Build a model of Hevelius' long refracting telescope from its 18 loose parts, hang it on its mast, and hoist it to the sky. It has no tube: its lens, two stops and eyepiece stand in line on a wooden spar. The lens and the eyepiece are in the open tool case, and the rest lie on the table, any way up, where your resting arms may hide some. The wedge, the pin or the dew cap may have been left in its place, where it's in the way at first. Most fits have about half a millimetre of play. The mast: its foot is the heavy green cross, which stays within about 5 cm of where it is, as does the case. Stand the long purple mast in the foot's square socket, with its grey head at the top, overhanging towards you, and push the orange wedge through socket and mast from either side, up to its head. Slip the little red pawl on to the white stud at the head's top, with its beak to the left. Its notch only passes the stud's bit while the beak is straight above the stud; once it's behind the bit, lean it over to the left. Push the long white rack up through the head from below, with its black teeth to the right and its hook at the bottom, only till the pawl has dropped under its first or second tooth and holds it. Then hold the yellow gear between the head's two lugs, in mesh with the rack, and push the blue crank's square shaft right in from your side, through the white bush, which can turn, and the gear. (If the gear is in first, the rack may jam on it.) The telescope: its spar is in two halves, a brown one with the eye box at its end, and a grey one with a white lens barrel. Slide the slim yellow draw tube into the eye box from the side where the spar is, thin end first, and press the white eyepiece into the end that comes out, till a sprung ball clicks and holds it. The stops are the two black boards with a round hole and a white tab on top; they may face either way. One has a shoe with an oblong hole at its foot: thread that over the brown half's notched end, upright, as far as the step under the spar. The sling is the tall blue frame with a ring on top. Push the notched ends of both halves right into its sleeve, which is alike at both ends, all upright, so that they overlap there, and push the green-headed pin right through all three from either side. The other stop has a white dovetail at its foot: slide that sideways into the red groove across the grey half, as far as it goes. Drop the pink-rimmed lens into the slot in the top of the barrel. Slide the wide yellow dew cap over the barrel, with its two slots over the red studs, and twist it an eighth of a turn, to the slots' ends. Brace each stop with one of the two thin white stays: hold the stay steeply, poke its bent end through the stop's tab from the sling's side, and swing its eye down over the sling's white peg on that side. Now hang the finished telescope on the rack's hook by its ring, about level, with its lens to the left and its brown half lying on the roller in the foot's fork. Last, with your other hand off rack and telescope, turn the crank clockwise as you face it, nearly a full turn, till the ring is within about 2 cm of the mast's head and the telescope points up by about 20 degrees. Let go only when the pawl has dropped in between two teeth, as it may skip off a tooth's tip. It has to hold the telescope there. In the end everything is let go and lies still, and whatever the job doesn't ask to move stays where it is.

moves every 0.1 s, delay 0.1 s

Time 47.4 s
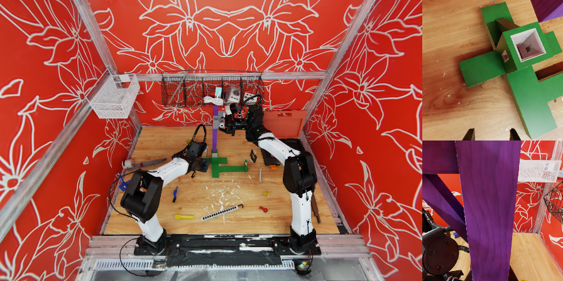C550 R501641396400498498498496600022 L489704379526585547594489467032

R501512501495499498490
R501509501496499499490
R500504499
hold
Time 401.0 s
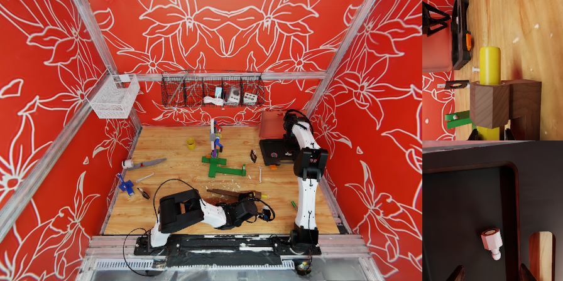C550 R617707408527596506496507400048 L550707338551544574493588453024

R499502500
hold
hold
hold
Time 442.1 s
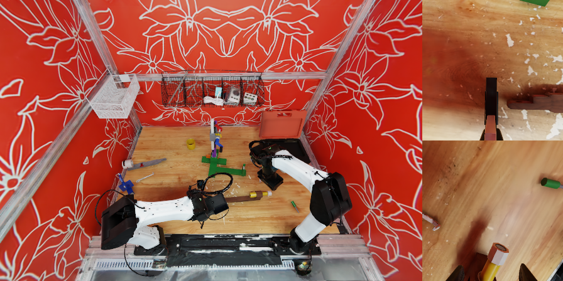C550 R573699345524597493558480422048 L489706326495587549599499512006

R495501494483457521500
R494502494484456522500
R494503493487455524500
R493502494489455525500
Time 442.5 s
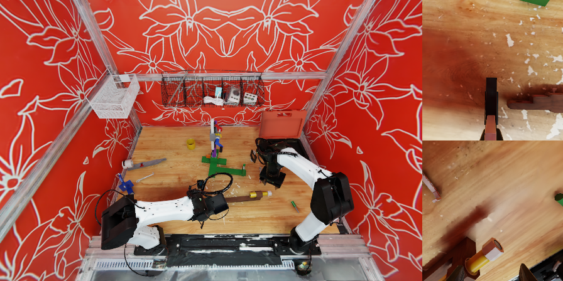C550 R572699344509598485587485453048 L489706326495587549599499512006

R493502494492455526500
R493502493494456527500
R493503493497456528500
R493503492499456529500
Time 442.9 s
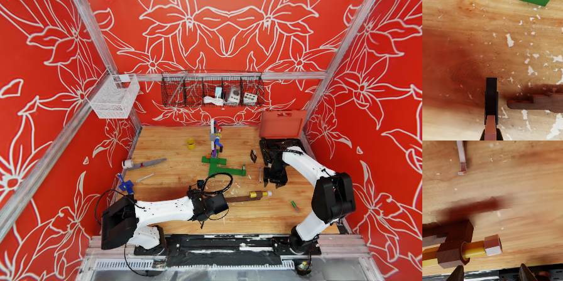C550 R572698345493598480600505492048 L489706326495587549599499512006

R492504491502456530500
R491503492505457531500
R491503493509458531500
R490501495512459532500
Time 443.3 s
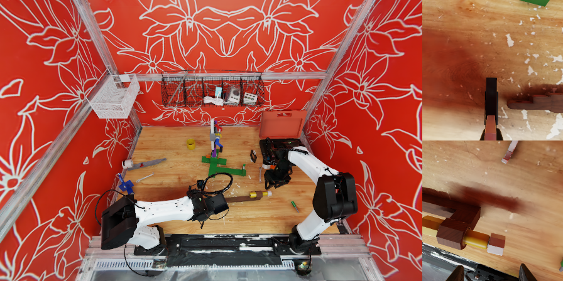C550 R572699343477594476590530531048 L489706326495587549599499512006

R490501496515461531500
R489500497517463531500
R489500497519465530500
R489500498521466529500
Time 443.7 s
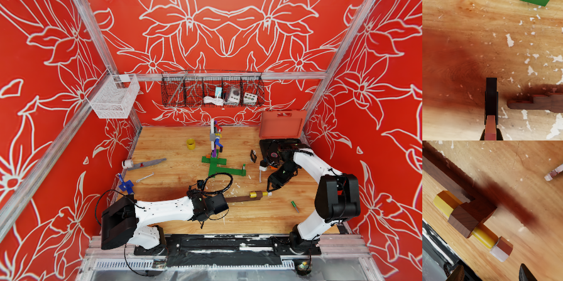C550 R572700342462589476564544563048 L489706326495587549599499512006

R489500499524467529500
R489499499526467529500
R489499499529468529500
R489498500531469529500
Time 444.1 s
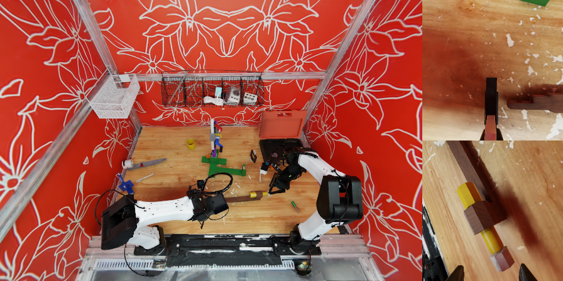C550 R571700341448583480530540587048 L489706326495587549599499512006

R489499500531472526500
R488499500531474524500
R484501499527478521500
R482504499524482518500
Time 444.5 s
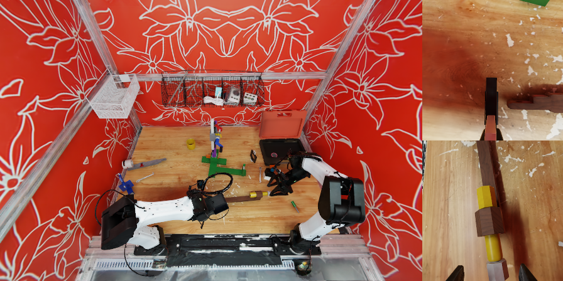C550 R569701340436576485498518598048 L489706326495587549599499512006

R484502500516488514500
R488500501510494510500
R492497502506497508500
R493498500503499507500
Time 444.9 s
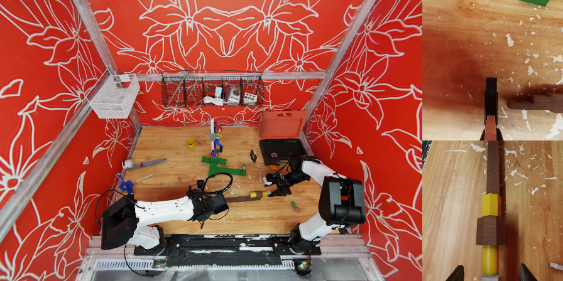C550 R567702341432573489488504599048 L489706326495587549599499512006

R493498498501500506500
R493498497500500506500
R495499497500500504500
R497499498
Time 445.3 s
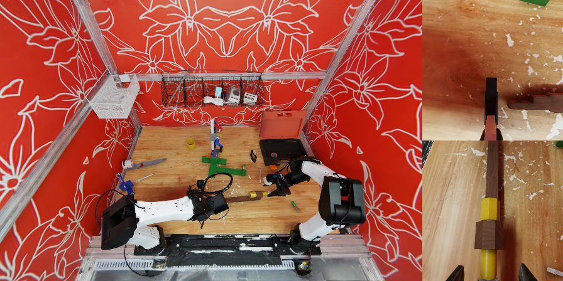C550 R566702340430570489487503599048 L489706326495587549599499512006

R498499499
hold
hold
hold
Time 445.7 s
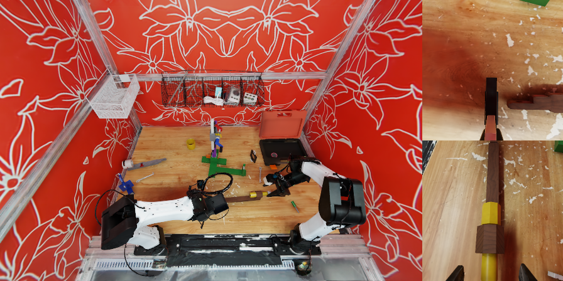C550 R566702340428569489487502599048 L489706326495587549599499512006

hold
R496505499500501500500
R492510498500502500500
R487515497500503500500
R486515499501504500500
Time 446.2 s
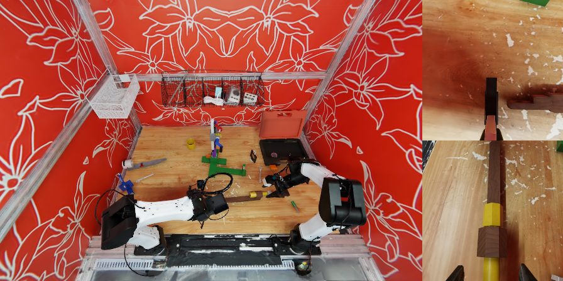C550 R564704338428569489487502599048 L489706326495587549599499512006

R490511503502504500500
R491509506502503500500
R492508507
R491508504
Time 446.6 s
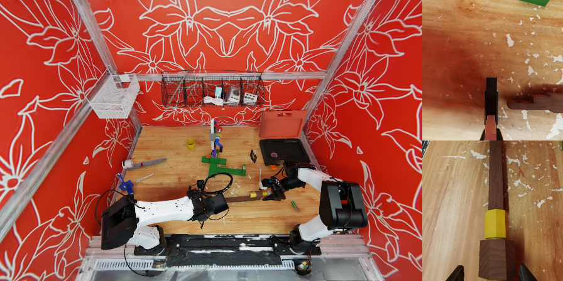C550 R561707338428569492489500599048 L489706326495587549599499512006

R493507503
R493507503
R493507503
R492508502
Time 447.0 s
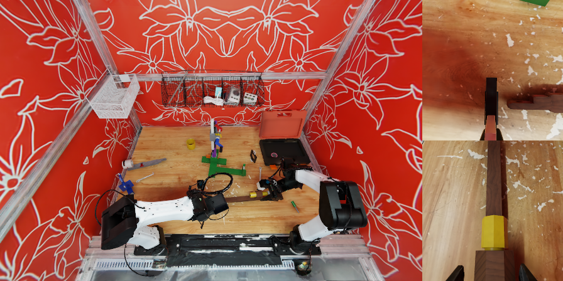C550 R559709338428569492489500599048 L489706326495587549599499512006

R494507502
R496505503
R498503503
R498503502
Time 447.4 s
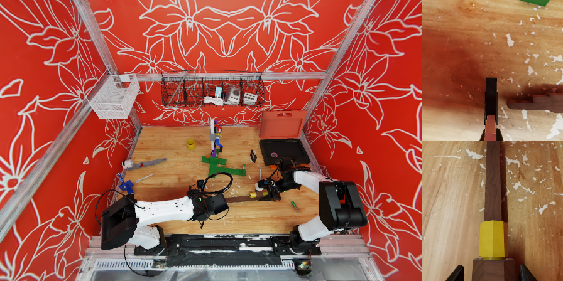C550 R557710339428569493490499599048 L489706326495587549599499512006

R498503501
R498503500
R499503500
R500503499
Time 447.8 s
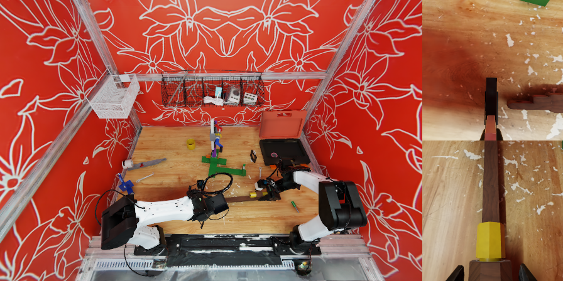C550 R557710339428569493490499600048 L489706326495587549599499512006

R500502499
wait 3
R500499500
R501497499500499499500
R500497499
R501497500
R501497500
R501497500
R501497501
R501497501
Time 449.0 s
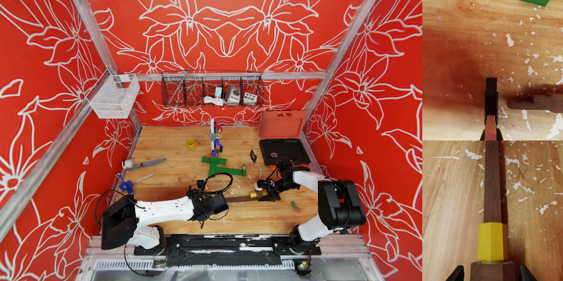C550 R557711338428569492490501600048 L489706326495587549599499512006

R501497501
R501497502
R501498502
hold
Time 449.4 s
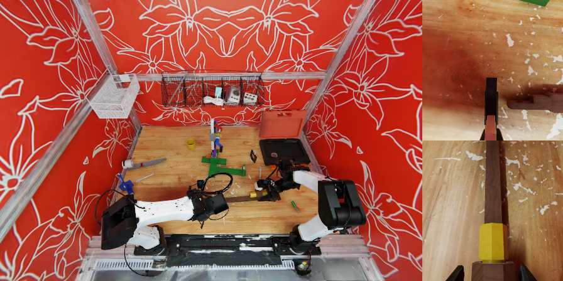C550 R557710338428569492490502600048 L489706326495587549599499512006

hold
hold
hold
R501500500501500499460
R500500501501500499460
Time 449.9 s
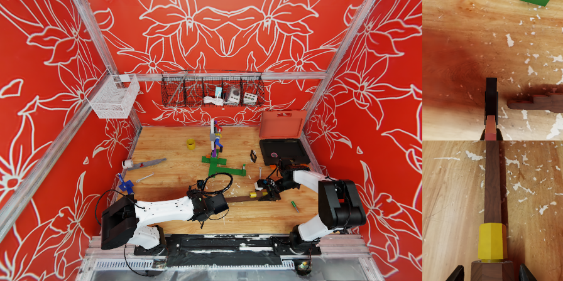C550 R557710339428569492490501599032 L489706326495587549599499512006

R500500500501500499469
R500500500501500500469
R500500500500501500469
hold
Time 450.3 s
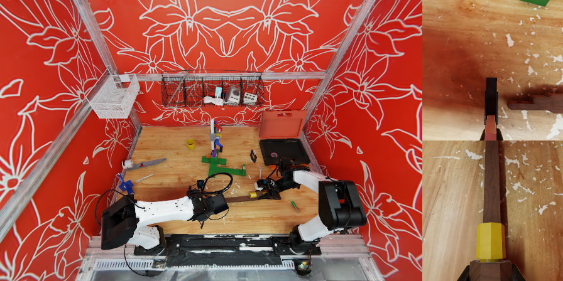C550 R557710339429570492490501599032 L489706326495587549599499512006

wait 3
L502502500501501500495
L503505501
L502505501
L504506502502501500495
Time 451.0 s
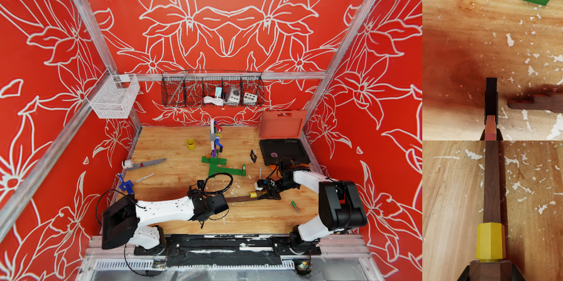C550 R557710338429570492490501600032 L489707326495587549599499512006

L505507502
L504507502
L505504502
L506502502
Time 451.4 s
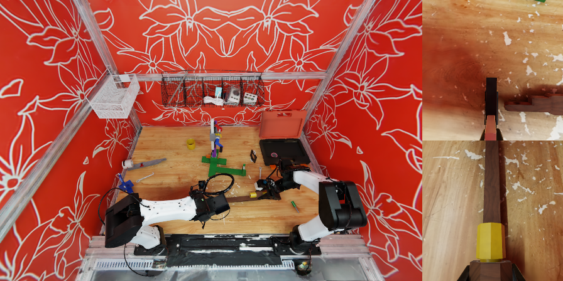C550 R557710338429570493490501600032 L491709326495587549599499512006

L505501502
L505499502
L505499501
L504499501
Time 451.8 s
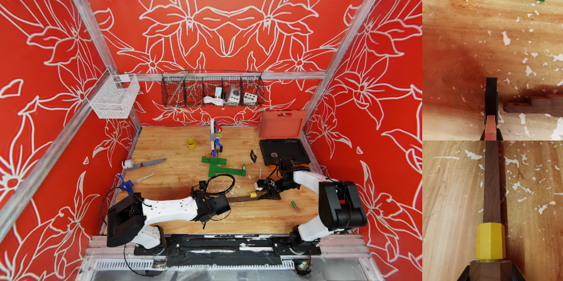C550 R557710338429570493490501600032 L491709326494587549599500512006

L504499501
L504499501
L504499501
L504499501
L504499501
L503499501
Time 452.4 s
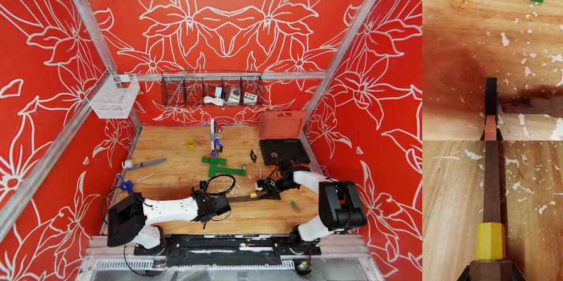C550 R557710338429570493490501600032 L491709327494586550599500511006

L502499500
hold
hold
hold
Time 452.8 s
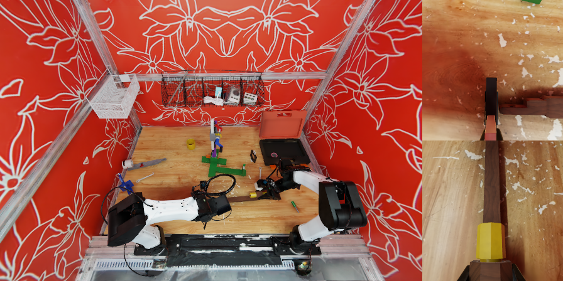C550 R557710338429570493490501600032 L492709327495586551599499511006

hold
L502499499500501500495
L503499499
L504500500
L505501500
L505501501500501500495
L506500501
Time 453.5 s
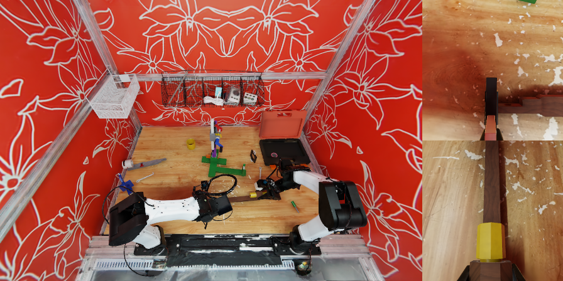C550 R557710338429570493490501600032 L494709327495586551599499510006

L505500501
L506500501
L505500500
L503500500
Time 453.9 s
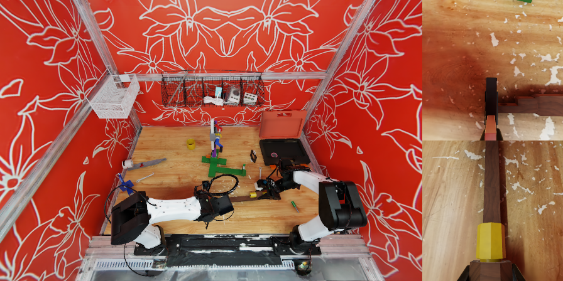C550 R557710339429570493490500600032 L495709327496586551600499510006

hold
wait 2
L507500501501500498495
L512500502
L518499502501501498495
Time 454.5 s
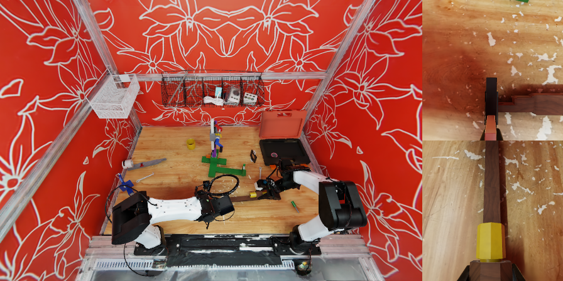C550 R557710339429570493490500600032 L496709327497586551600498509006

L521499503
L521499503
L520499502
L520499502
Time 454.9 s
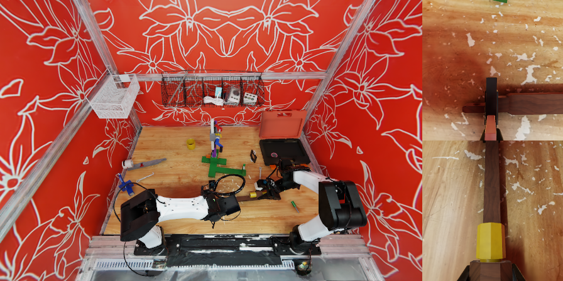C550 R557710339429570493490501600032 L504709328498586551600497508006

L519499502
L519499502
L519499501
L518499501
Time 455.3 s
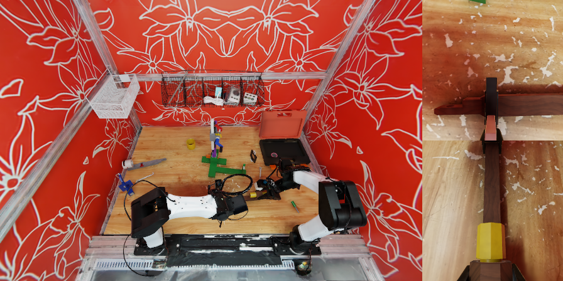C550 R557710339429570493490500600032 L511709329499586551600497508006

L517499501
L517499501
L517499501
L517499501
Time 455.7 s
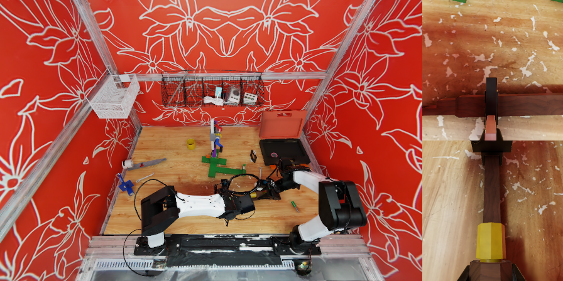C550 R557710338429570492490501599032 L518709329499586551600496508006

L517498501
L517498501
L517498501
L512498501
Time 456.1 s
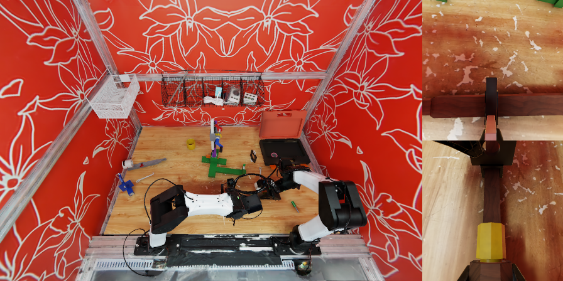C550 R557710338429570492490501600032 L525709330499586551600497508006

L509498501
L507498501
L509498501
L508498501
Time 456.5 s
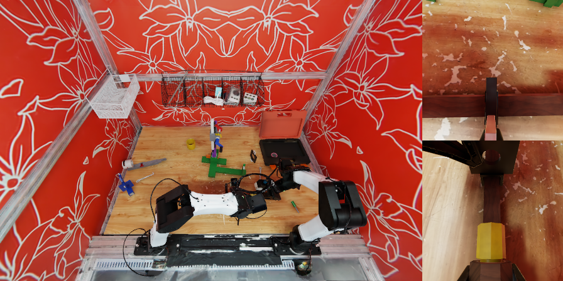C550 R557710338429570492490501600032 L528709330498586551600497508006

L508498501
L508498501
L509498501
L506498501
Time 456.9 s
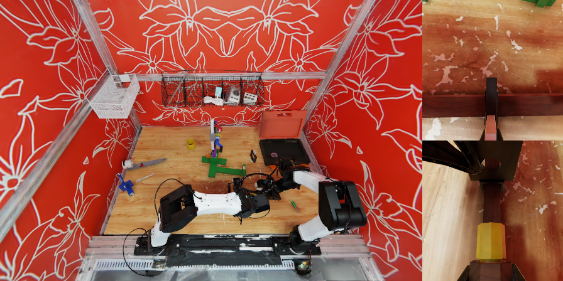C550 R557710338429570492490501600032 L530709330497586550600498508006

L505499500
L505499500
L505499501
L505498501
L505498500
L505499500
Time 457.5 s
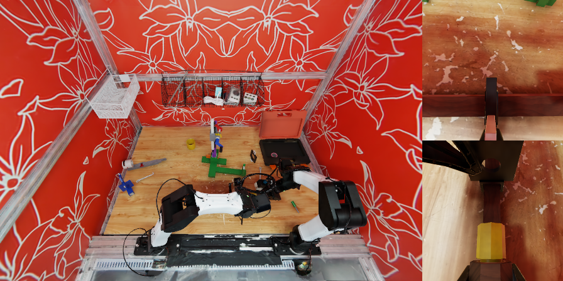C550 R557710338429570492490501600032 L530709330496586551600499509006

L505498501
L505498501
L504498501
L504498501
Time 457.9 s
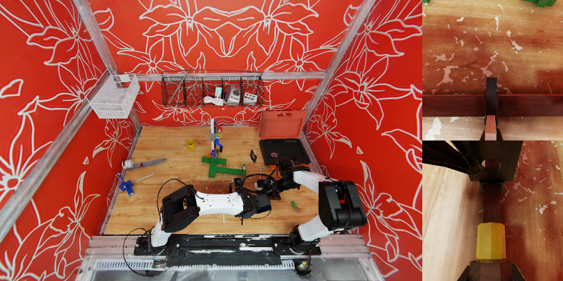C550 R557710338429570492490501600032 L530709330496586551600500509006

L504498501
L504498501
L504498501
R500501501 L504498501
R500502501 L504499501
R499503501 L504499501
R499503501499500501490 L504499501
R500503500 L504499501
R500503500 L504499501
R499503500 L504499501
R499503499 L504499501
R499503500 L503499500
R499503500 L503499500
R499503500 L503499500
R499503500 L503499500
R499503500 L503499500
R499503500 L503499500
R499503500 L503499500
R499503500 L503499500
R499503500 L503499500
R499503500 L503499500500500498514
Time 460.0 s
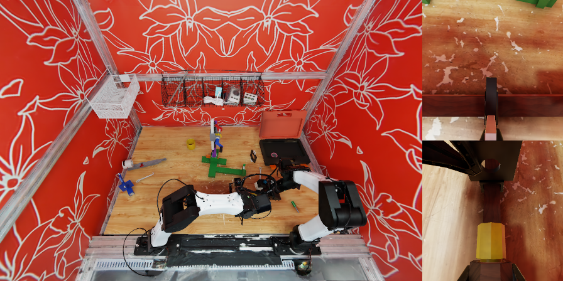C550 R557710338428569492491502600032 L530709331496586551600500509006

R499503500 L503499500500500498513
R499503500 L500500500499500499510
R499503500 L494501499
R499503500 L494501498
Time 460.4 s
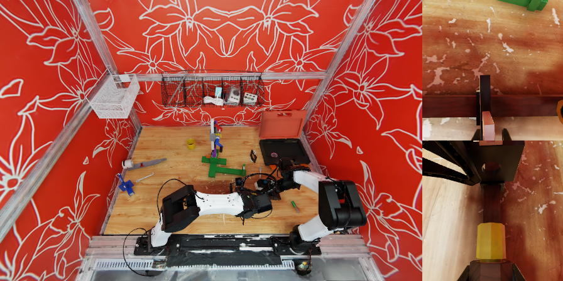C550 R557710338428569492491502600032 L532709331499585552600496509018

R499503500 L494501498
R499503500 L494492495
R499503500 L494483491
R499503500 L492474489498497502500
R499503500 L490466489499496502500
R499503500 L484458494499491502500
R499503500 L478454499499488502500
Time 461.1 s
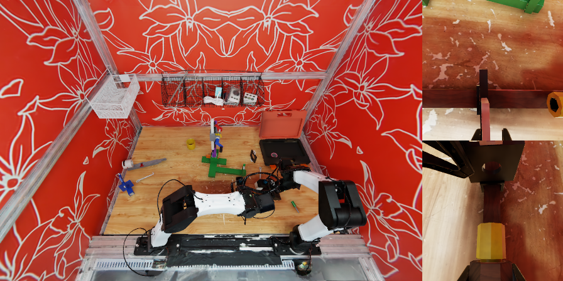C550 R557710338428569492491502600032 L533702329498586551599496512019

R499503500 L464446505499480502500
R499503500 L450443510498474504500
R499503500 L425448511495468510500
R499503499 L405458514492463515500
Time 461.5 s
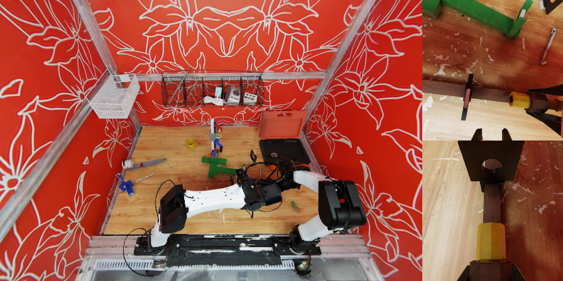C550 R557710339428569492491502600032 L535682332503585552593478530019

R499503500 L398468517491459514500
R500503500 L400471518491458510500
R500503499 L402476521492457506500
R500503499 L405481522493457502500
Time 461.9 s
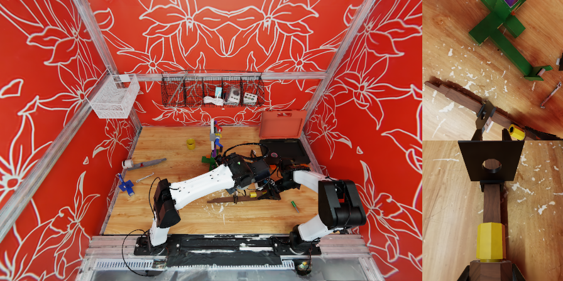C550 R557710339428569492491502600032 L516670344489588546571474565019

R500503499 L403489519492460504500
R500503499 L404496514491463506500
R500503499 L403505506488468509500
R500503499 L401513499485471512500
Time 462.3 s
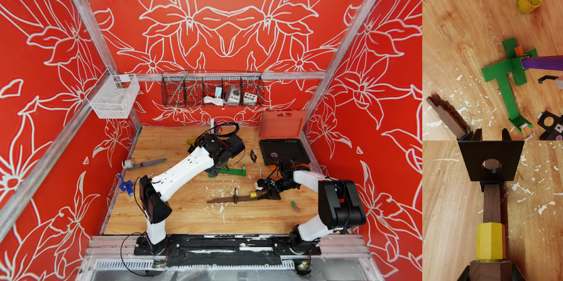C550 R557710339428569492491502600032 L493663357482589542536466587019

R500503499 L401519491482473514500
R500503499 L403521485480474514500
R500503499 L404522478479474514500
R500503499 L406523472477474513500
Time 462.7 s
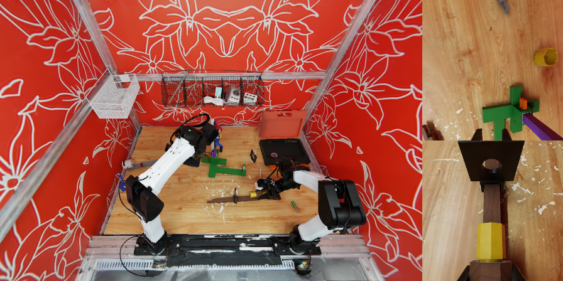C550 R557710339428569492491502600032 L468667363470590530509471595019

R500503499 L408524466475474512500
R500503499 L411525462474474511500
R500503499 L415527458472475510500
R500503499 L419529456471475508500
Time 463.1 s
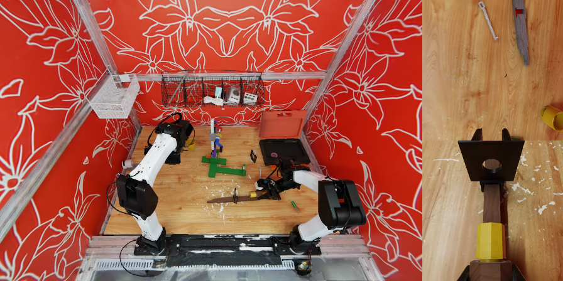C550 R557710339428569492491502600032 L442672363461591512481479596019

R500503499 L423535461472476506500
R500503499 L426541466473477504500
R500503499 L432547472475480502500
R500503499 L436548475477482500500
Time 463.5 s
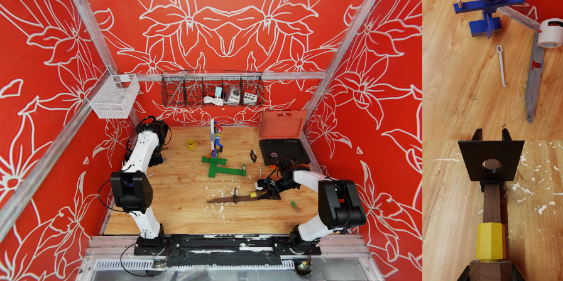C550 R557710339428569492491502600032 L418681362459591494454486587019

R500503499 L446548474479486500500
R500503499 L454547473480488499500
R500503499 L467543469480493498500
R500503499 L475539466480495498500
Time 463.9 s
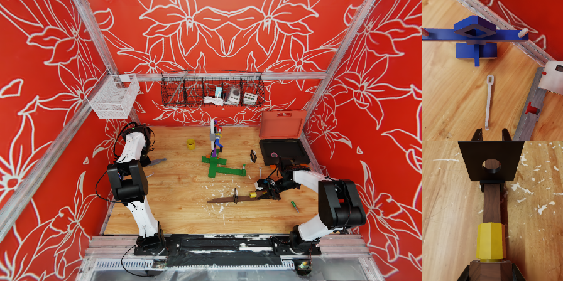C550 R557710339428569492491502600032 L401693365461591486440487579019

R500503499 L486529463480498498500
R500503499 L494520462480500498500
R500503499 L499514462480501497500
R500503499 L501512460479500497500
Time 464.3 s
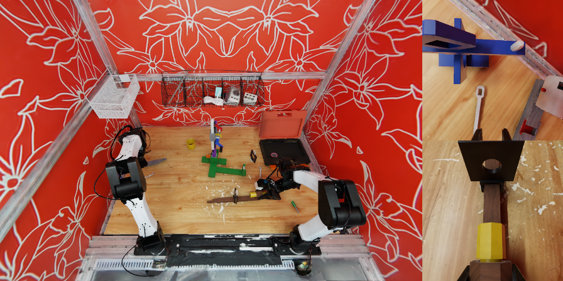C550 R557710339428569492491502600032 L398697366461591487439485578019

R500503499 L501512458478500497500
R500503499 L502512457478500497500
R500503499 L502510460479500497500
R500503499 L503506466482500497500
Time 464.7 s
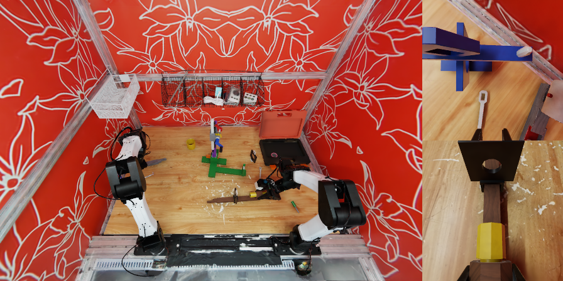C550 R557710339428569492491502600032 L397700362462590480438491578019

R500503499 L504500474487500498500
R500503499 L505497479490500498500
R500503499 L505497483492500498500
R500503499 L504497488494500498500
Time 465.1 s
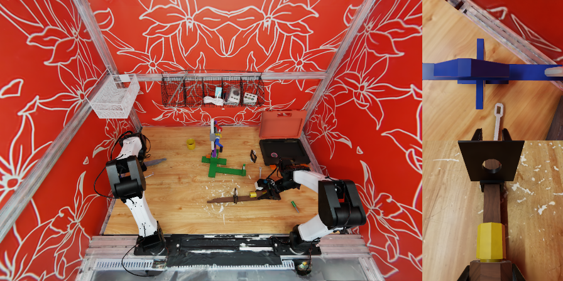C550 R557710339428569492491502600032 L397701357463589472438499579019

R500503499 L503498492497500499500
R500503499 L502498496
R500503499
R500503499 L500498501
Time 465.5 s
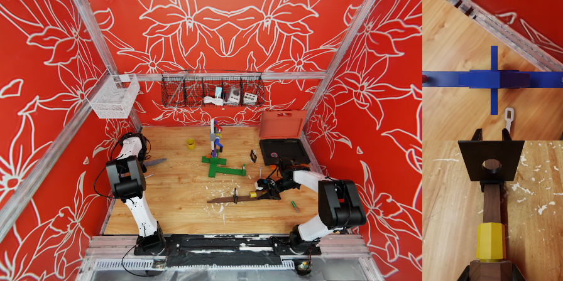C550 R557710339428569492491502600032 L398701355464588469439502579019

R500503499 L500498502
R500503499 L500498502
R500503499 L500498502
R500503499 L500498502
R500503499 L500498502
R500503499 L500498502
R500503499 L500499502
R500503499 L500499502
R500503499 L497504500
R500503499 L494509498
R500503499 L491516495501500501500
R500503499 L488518495
